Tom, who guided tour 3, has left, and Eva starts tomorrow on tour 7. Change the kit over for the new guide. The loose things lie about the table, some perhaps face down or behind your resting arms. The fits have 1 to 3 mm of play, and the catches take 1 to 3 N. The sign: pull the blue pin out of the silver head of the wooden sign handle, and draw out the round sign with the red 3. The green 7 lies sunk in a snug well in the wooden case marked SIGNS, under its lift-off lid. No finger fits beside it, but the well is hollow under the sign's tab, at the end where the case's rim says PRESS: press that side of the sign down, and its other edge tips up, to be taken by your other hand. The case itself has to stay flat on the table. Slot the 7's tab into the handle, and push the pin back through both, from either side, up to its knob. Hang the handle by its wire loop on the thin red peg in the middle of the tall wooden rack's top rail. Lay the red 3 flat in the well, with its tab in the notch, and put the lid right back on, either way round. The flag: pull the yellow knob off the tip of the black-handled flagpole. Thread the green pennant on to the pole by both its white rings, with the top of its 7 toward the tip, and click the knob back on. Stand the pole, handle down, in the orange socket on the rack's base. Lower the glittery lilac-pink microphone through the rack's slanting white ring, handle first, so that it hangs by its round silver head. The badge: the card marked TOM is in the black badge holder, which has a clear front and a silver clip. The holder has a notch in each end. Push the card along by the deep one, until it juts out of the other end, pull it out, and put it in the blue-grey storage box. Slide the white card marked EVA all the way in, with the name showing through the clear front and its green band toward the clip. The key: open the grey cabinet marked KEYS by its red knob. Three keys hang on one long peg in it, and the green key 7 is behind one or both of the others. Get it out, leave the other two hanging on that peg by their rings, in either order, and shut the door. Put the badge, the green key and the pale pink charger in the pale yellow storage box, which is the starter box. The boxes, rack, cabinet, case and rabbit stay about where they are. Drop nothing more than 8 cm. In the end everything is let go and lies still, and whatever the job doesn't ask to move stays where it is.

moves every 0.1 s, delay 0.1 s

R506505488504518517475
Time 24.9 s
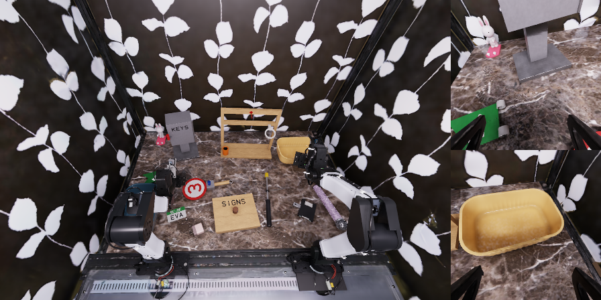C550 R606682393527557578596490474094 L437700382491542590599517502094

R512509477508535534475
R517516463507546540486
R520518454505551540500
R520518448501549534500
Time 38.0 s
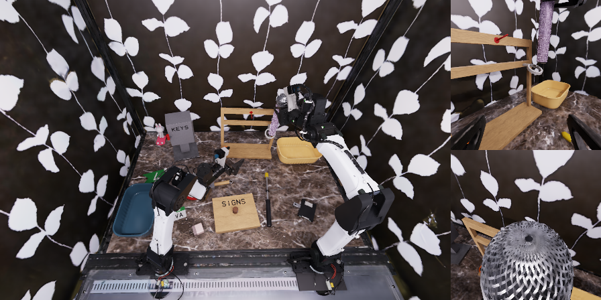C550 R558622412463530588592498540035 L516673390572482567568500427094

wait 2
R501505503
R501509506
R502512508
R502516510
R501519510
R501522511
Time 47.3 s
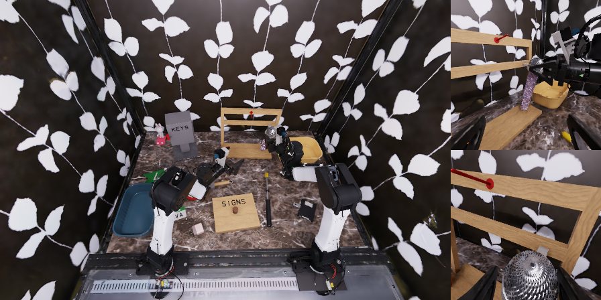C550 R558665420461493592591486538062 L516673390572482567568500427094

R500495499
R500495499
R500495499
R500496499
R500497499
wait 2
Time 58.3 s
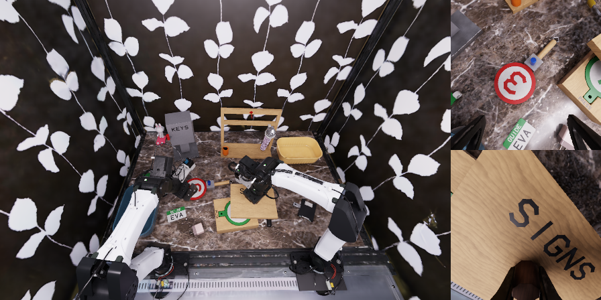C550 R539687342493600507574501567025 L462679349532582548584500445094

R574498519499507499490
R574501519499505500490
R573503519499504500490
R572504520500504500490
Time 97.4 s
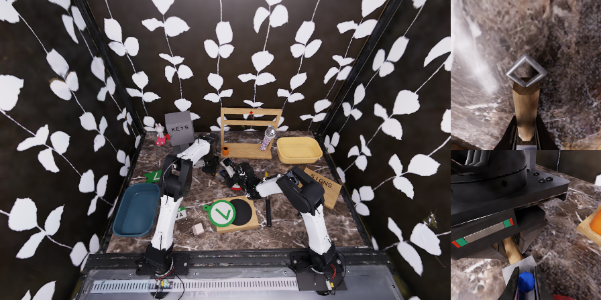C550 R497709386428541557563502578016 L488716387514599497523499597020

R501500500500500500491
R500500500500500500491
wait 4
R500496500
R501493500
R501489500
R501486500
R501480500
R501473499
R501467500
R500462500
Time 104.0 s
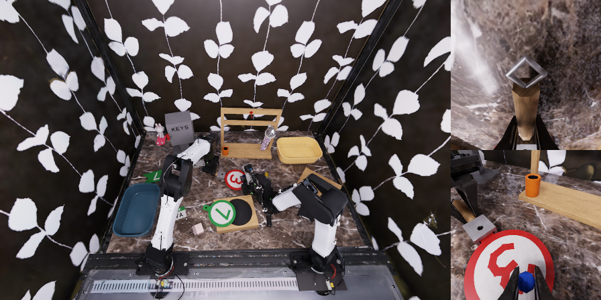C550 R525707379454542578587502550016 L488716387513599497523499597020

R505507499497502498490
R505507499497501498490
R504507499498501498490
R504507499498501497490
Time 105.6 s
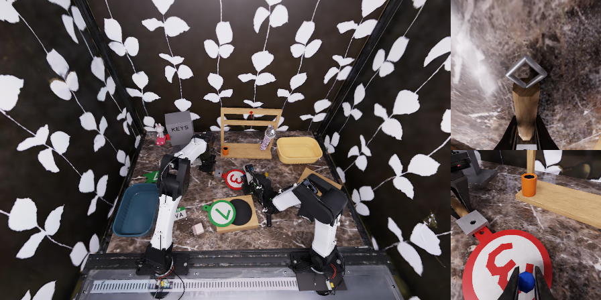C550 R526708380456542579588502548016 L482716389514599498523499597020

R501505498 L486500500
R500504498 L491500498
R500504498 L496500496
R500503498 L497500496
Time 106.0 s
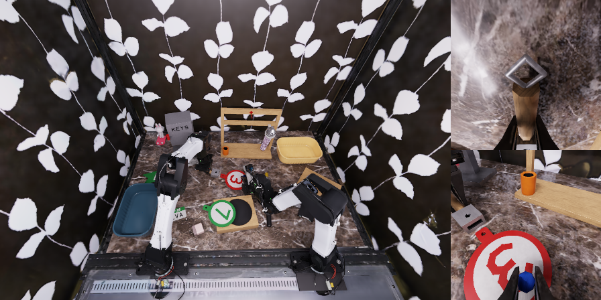C550 R526708380456543579588502548016 L479716390514599498523498597020

R500504498 L497500496
R500504498 L497500496
R500504498 L497500496
R500504498 L497500496
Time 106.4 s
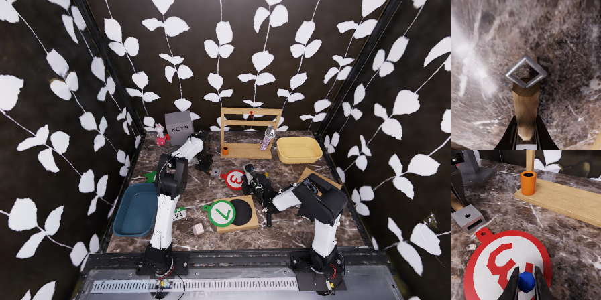C550 R526708380456543579588502548016 L480716390514599498523498597020

R500504498 L498500496
R500503498 L498500496
R500504498 L498499496
R500504498 L498499496
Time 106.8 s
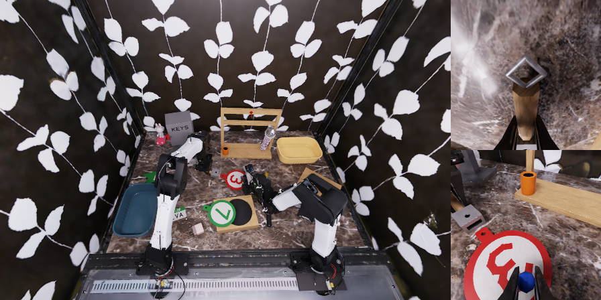C550 R526708380456543579588502548016 L479716390515599498523498597020

R500504498 L498499497
R500504498 L498498498
R500504498 L499498498
R500503498 L499498498
R500504498 L499499498
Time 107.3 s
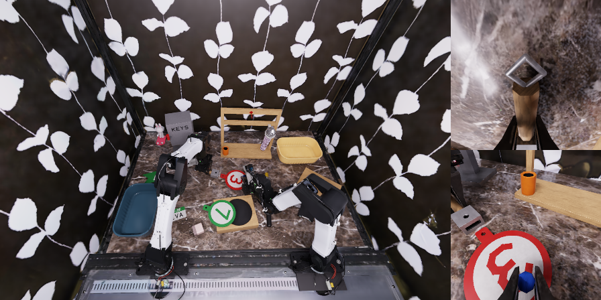C550 R526708380456543579588502548016 L479716390515599497524499597020

R500504498 L499499500
R500504498 L499498501
R500504498 L500498501
R500504498 L500498502
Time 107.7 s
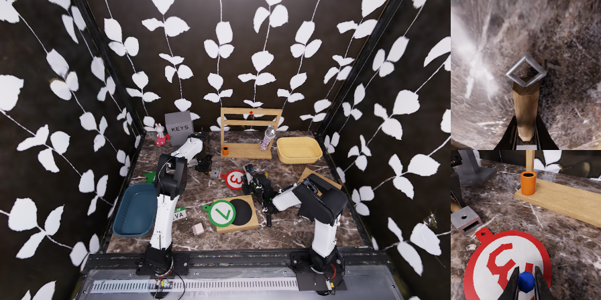C550 R526708380456543579588502548016 L479716389514599496524500597020

R500504498 L501499502
R500504498 L501498502
R500503498 L501499502
R500504498 L500499503
R500504498 L500499503
R500504498 L501499502
R501494497497499498490 L501499502
R502484496496499497490 L501499502
R502471496496499497490 L501499502
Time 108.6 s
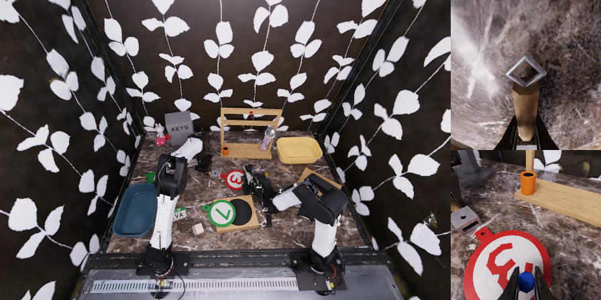C550 R527708379457546578588501548016 L479716389514599496524500597020

R499460498 L501499502
R492456504504498503490 L501499502
R486452511509498508490 L501499502
R483453515512498510490 L501499502
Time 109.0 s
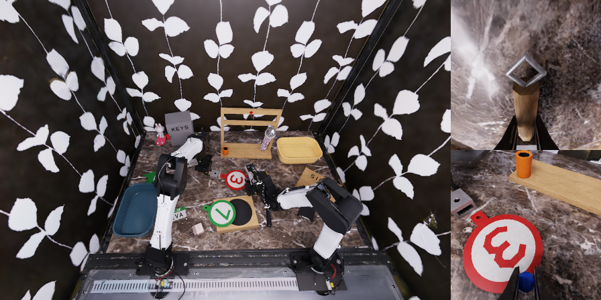C550 R531708375462557573588498547016 L479716389514599496524500597020

R483453516513498511490 L501499502
R481450517514498511490 L501499502
R480449517515498512490 L501499502
R480449517515498512490 L500499502
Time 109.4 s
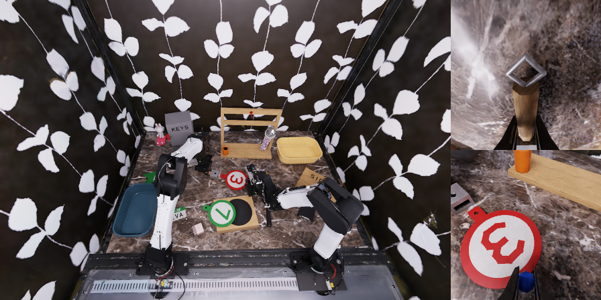C550 R531709375463559572588498547016 L479716389514599496524500597020

R480449517515498512490 L500499502
R481452515514498511490 L501499502
R485461512512498510490 L501499502
R490475508509498507490 L501499502
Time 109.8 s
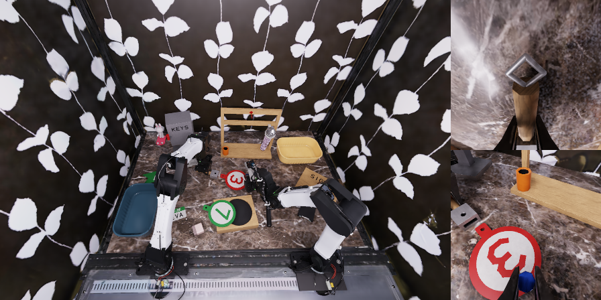C550 R528699379459550577588500547016 L479716389514599496524500597020

R493488503505498504490 L501499502
R495495501503499502490 L501499502
R497499500 L501499502
R498501499 L500499502
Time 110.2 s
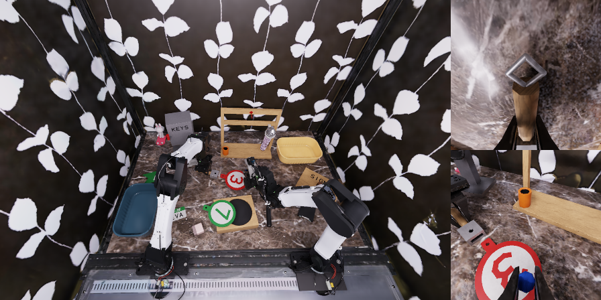C550 R527695380457544579588501547016 L479716389514599497524500597020

R499503499
R500504498
R500505498
R501505499
R501505499
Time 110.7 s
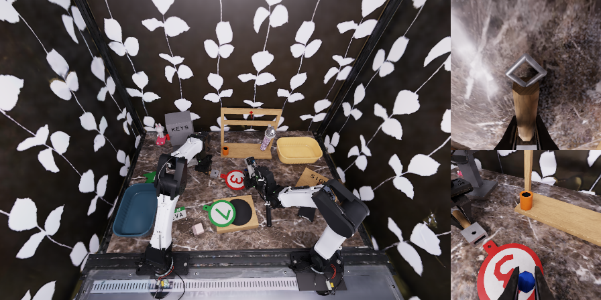C550 R526695380457543579588501547016 L479716389514599497524499597020

R501505499
R501504499 L501499498
R501504499 L501500498
R501504499 L501500498
R501504499
R501504499
R501504499
R501504499
R501504499
R501503499
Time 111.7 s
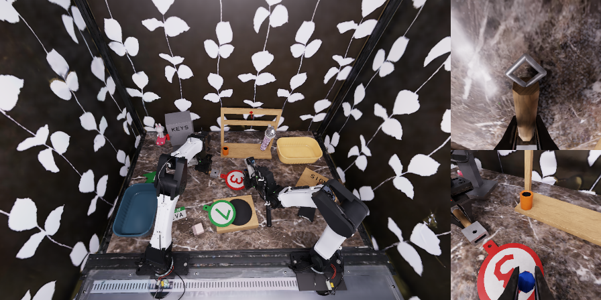C550 R526695380457544579588501547016 L479716390514599498524499597020

R501503499
R501502499
R501502499
hold
hold
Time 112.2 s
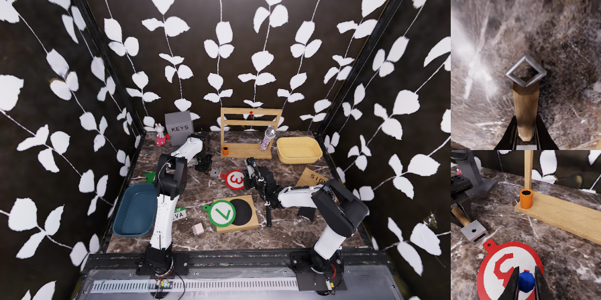C550 R527696380457544579588501547016 L479716390513599497524499597020

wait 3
R490489482499495500490 L499485498
R480479464498489499490 L498471496
R471469448498485499490 L496460490
R467460444500483501490 L494454483
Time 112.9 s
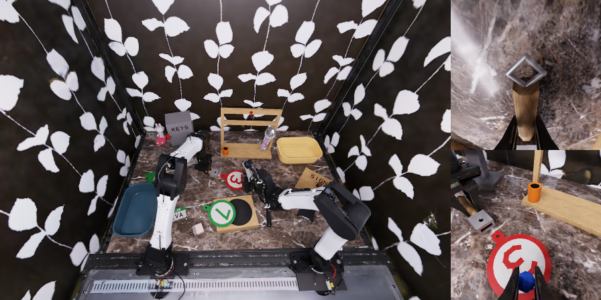C550 R522694371451548573583500555016 L478711389513599498524499597020

R466466443502483502490 L485458460499501500490
R466477442501483501490 L478467441
R465487441501483501490 L471478425496502500490
R464489443503483503490 L469483426497502499490
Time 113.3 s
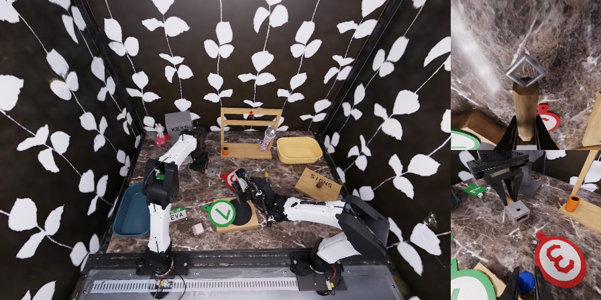C550 R509686351436546562570501572016 L473696373514599498524499597020

R466501444502483503490 L469492430498503498490
R468511445501484502490 L470499432499504498490
R478505466502490503490 L474517445500505498490
R487499486502496503490 L478532460502505497490
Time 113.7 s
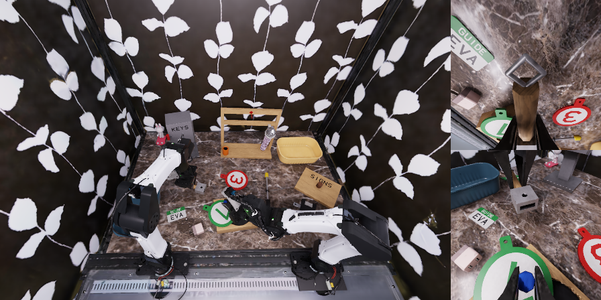C550 R499691331426548547554501584016 L463692348515599497525499597020

R495491501502501504490 L490546483503505497490
R497487505502502505490 L500553499503504497490
R498488505502502505490 L505538505502503497490
R498488506502502505490 L504524503499502498490
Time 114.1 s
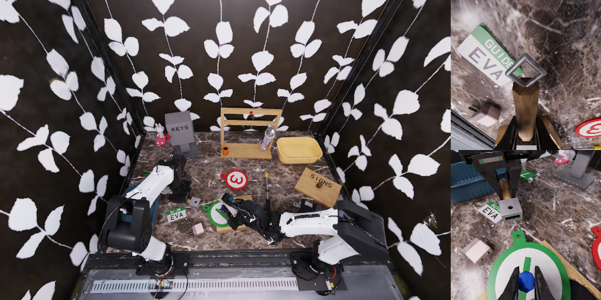C550 R499691330425548546553501585016 L460703342516599497527499596020

R498489505502502504490 L503514501
R499492504502502503490 L502512499497502499490
R500494503 L502512498497501499490
R500496502 L501512498497501499490
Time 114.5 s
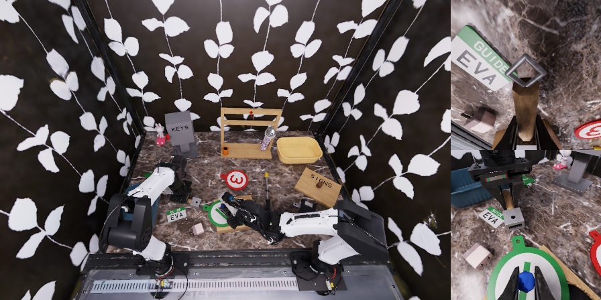C550 R498690331424544548554501584016 L460704342517599498528497596020

R500497501 L502512498497501499490
L501512498497501499490
L501511497497501500490
L501507497
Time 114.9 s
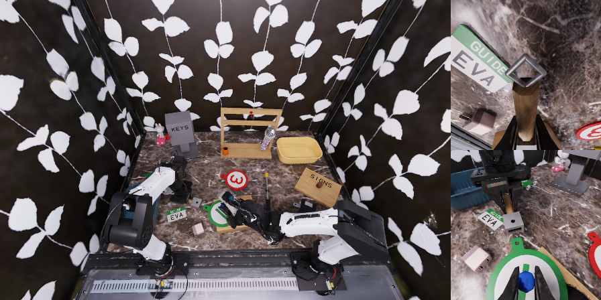C550 R498689331424544548554501584016 L461706342517598496528499596020

L501503499
hold
hold
hold
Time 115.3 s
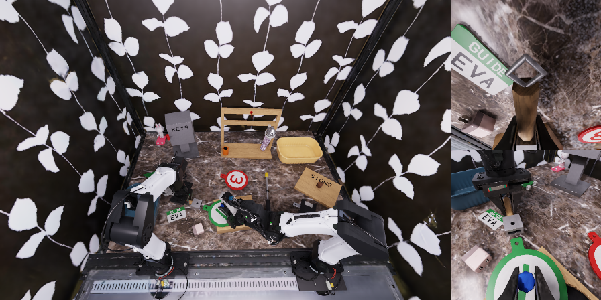C550 R498689331424544548554501584016 L461707342517598496528499596020

hold
R500507501499500499490 L502501498499501499490
R500515501 L504502497
R500520501 L507502496499502498490
R500526500 L509502496499502497490
R500528500498499497490 L507501498
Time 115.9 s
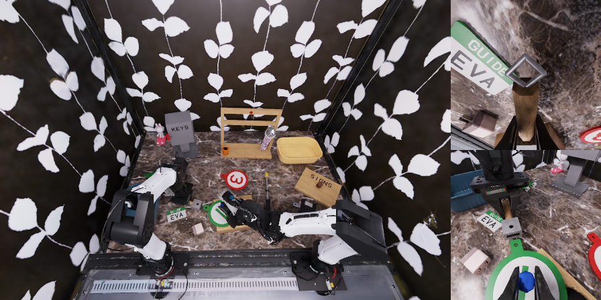C550 R498691332424543549555501584016 L462708341518598494529500596020

R499526500 L504501500
R499519499 L503500500
R500515497
R500512497
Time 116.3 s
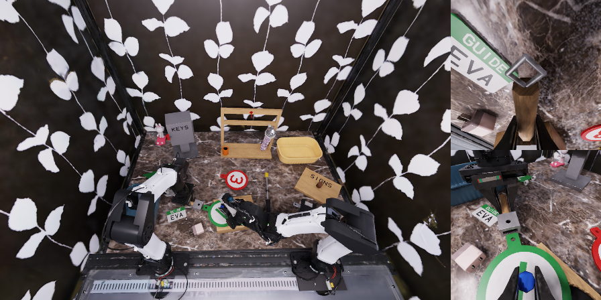C550 R498695332425544549555501583016 L463708341520598494530500595020

R500511497
R500512497
R500513497498499497490
R501512497498499497490
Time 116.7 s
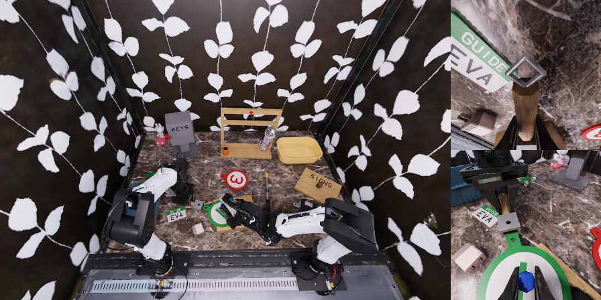C550 R498696332425544549555501583016 L463708341520598494530500595020

R500508497
R500504498
R500504498
R501504498
R501504498
R501504498
R501504499
R501504499
R501504499
R501503498
R501503499
R501503499
R501503499
R501503499
R501503499
R501503499
R501503499
R501503499
R501503499
R501503499
R501503500 L501500500
R501503500 L503500500
R501503499 L505500500
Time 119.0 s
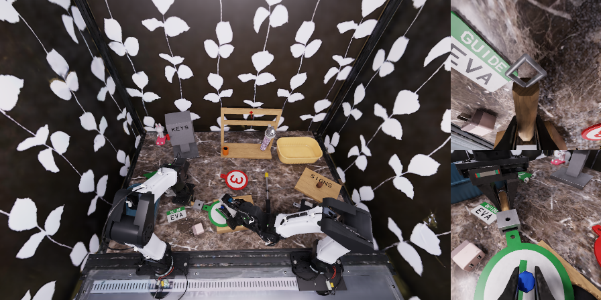C550 R498697332425545549555501583016 L463708341520598494531500595020

R501503499 L506500500
R501503499 L505501500
R501503500 L505502500
R501503499 L506503499
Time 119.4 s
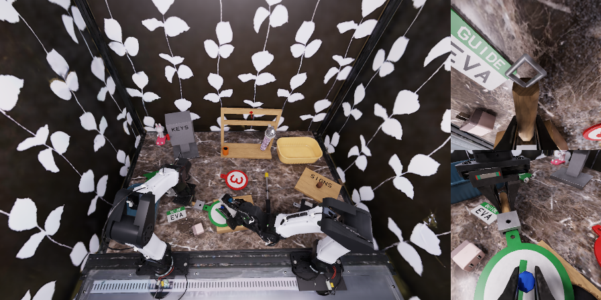C550 R498697332425545549555501583016 L464708341519598494531500595020

R501503499 L506503499
R501503499 L505502499
R501502500 L505501498
R501503500 L505500498
